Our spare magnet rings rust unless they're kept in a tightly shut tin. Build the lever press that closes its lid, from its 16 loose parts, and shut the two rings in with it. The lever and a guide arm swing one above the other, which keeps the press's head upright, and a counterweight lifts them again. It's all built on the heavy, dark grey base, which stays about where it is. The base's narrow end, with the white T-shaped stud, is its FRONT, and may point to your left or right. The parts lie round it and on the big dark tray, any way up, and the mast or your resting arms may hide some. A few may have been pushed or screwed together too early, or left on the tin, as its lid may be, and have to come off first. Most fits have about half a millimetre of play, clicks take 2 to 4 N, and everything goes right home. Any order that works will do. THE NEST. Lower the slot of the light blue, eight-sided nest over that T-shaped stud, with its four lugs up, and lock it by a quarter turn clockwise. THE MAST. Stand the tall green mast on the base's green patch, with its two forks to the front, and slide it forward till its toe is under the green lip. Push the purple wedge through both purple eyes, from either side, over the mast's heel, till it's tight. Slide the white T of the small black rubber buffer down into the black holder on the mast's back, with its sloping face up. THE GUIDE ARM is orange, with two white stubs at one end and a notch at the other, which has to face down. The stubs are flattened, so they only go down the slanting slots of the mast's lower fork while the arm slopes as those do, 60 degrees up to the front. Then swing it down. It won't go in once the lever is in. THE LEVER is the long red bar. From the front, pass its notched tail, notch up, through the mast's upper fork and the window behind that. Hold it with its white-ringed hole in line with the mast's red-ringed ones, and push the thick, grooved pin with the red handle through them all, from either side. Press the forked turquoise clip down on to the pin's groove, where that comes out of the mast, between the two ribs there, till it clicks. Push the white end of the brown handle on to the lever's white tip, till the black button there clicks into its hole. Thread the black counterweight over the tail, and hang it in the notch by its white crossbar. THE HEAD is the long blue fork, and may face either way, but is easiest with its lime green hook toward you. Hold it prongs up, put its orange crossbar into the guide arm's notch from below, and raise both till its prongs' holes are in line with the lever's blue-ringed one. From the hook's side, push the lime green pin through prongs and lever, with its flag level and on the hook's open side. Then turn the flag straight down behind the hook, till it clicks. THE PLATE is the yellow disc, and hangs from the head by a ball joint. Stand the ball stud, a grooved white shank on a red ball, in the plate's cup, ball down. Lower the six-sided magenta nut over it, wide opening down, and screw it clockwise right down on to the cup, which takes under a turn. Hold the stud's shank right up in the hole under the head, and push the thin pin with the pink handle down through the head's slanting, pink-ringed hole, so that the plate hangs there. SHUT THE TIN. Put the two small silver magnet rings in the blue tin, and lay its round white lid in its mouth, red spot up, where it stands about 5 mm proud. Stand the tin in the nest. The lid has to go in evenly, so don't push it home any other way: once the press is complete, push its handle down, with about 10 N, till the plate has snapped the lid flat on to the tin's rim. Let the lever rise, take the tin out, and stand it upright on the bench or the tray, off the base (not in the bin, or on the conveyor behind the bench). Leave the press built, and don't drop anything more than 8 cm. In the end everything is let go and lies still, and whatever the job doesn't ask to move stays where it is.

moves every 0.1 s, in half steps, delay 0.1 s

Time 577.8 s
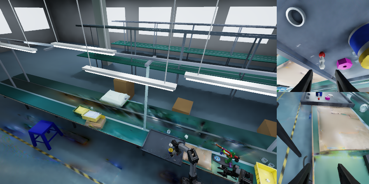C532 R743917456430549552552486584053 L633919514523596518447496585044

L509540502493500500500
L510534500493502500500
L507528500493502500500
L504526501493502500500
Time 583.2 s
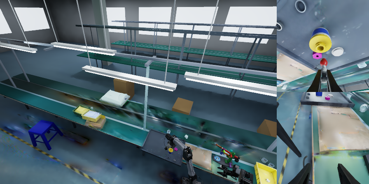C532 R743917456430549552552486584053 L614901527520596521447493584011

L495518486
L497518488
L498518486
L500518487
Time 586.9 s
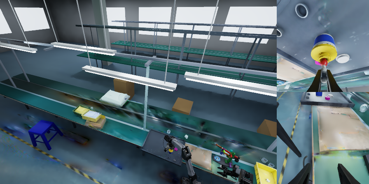C532 R743917456430549552552486584053 L613909525525595516448500586011

hold
L502496501
L502496501
L502496501
L502496501
L502496501
L502496501
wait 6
L499500502500500503490
L499504504501500506490
L500508503501500506490
L497510500500498507490
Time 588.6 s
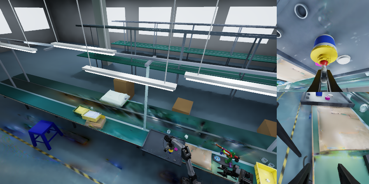C532 R743917456430549552552486584053 L613910525526595515449500586011

L498510499498498506490
L500508497498498506490
L500506497498498506490
L500506497498498506490
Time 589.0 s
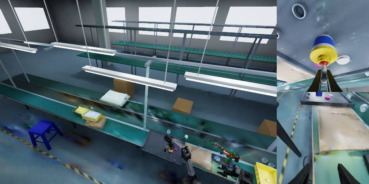C532 R743917456430549552552486584053 L613910526525595516449499586011

L498506496498498506490
hold
L497498498
L497498498
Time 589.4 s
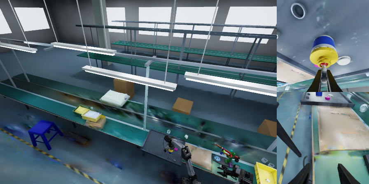C532 R743917456430549552552486584053 L613911526525596516449499586011

L497498498
L497498498
L497498498
L497498498
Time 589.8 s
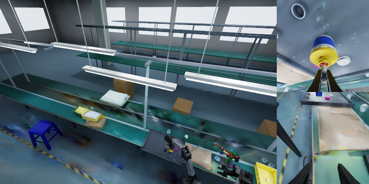C532 R743917456430549552552486584053 L613911526524596516449499586011

L497498498
L498498496
hold
L497498498500500500533
L498498499498500499533
L500498500498500499524
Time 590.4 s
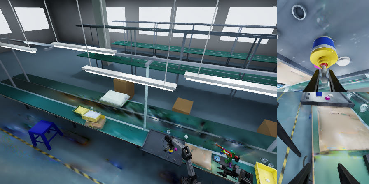C532 R743917456430549552552486584053 L613911525522596515449498586030

L503498500
L503496500
L503496500
L504498501
L504498501
L503498502
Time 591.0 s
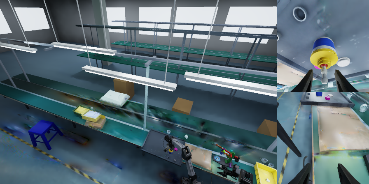C532 R743917456430549552552486584053 L613911525522596515448499586042

hold
hold
hold
L503504500
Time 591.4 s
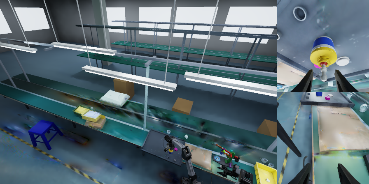C532 R743917456430549552552486584053 L613910525522596515448498586042

L502504501
L502504501
L502504501
L502504501
L502504501
L502504501
L503500500
L501494498
L499488494
L498484493
L497480490
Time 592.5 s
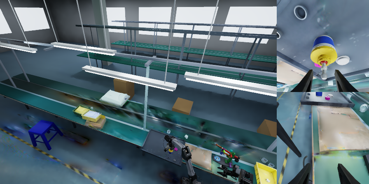C532 R743917456430549552552486584053 L613910525523596515448499586042

L497476490498502499500
L495466486
L492462484496502499500
L494458488498512503500
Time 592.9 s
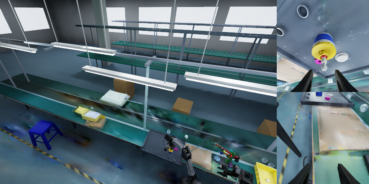C532 R743917456430549552552486584053 L613905525523596515449499586042

L495454496498520509500
L507474500499534514500
L519494504497544518500
L529516504496552519529
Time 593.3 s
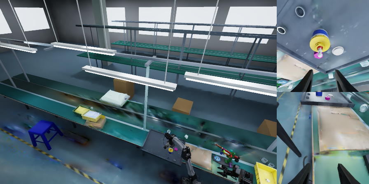C532 R743917456430549552552486584053 L612898527521596517455494589042

L533524512496556522529
L532526514498556523515
L527532515498556526500
L525536513498556526500
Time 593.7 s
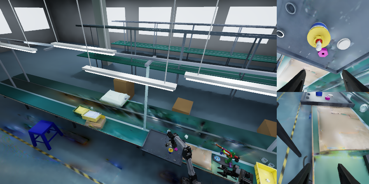C532 R743917456430549552552486584053 L620899529519598511480493598071

L525542516498556526500
L524544518499556524500
L523544519501556526500
L520546520501554526500
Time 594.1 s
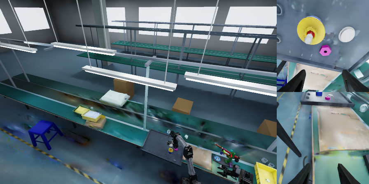C532 R743917456430549552552486584053 L627903531514599507507492599071

L519548521501554526500
L515550523502548524500
L510554520502542521500
L504548515501534518500
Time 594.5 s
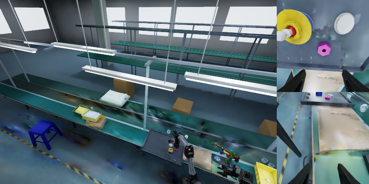C532 R743917456430549552552486584053 L633908533509600504531494595071

L496544512503526517500
L492540511502518514500
L490538510502514514500
L492534511502514514500
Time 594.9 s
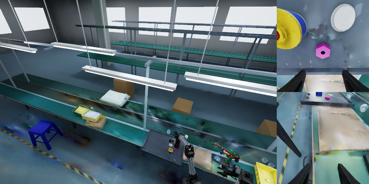C532 R743917456430549552552486584053 L635912534507600503541495591071

L491530508502512511500
L492530504502510511500
L492532501500508510500
L493534500500508510500
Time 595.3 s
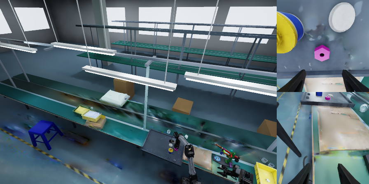C532 R743917456430549552552486584053 L636915534506600502543495590071

L492526504502508511500
L491522506502506511500
L490516507502506511500
L489516504502506511500
